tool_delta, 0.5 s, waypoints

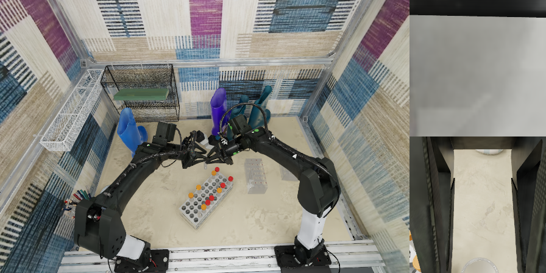R 3 674 422, -86 47 -20, -22 1 98, 14. L -11 639 422, 85 49 19, 23 -2 -97, 29. Camera 887, -1 78 63, 100 1 0

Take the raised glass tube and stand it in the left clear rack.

R476479450477501512496 L496544464525499485507
